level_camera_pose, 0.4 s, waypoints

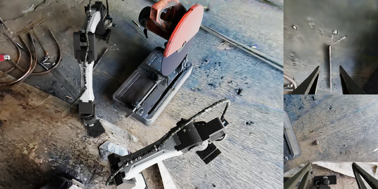R 230 866 308, 40 88 25, 56 -2 -83, 93. L -225 1065 1008, 5 99 10, 91 0 -42, 47. Camera 1169, 0 86 52, 100 0 0
R558716327540588525556498417093 L444766502505599510591500458047

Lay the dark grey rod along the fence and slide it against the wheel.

L443768501504600508591499460046
